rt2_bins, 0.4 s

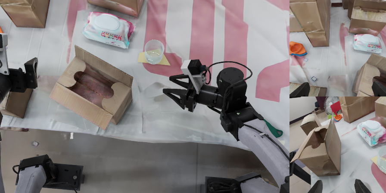R 283 -55 186, 29 92 -28, 88 -37 -29, 48. L 274 354 300, 84 0 -54, -1 -100 -1, 92. Camera -5 10 978, 30 1 -96, 8 -100 2

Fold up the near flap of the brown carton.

0 115 170 126 127 126 130 123 128 128 128 128 128 128 0
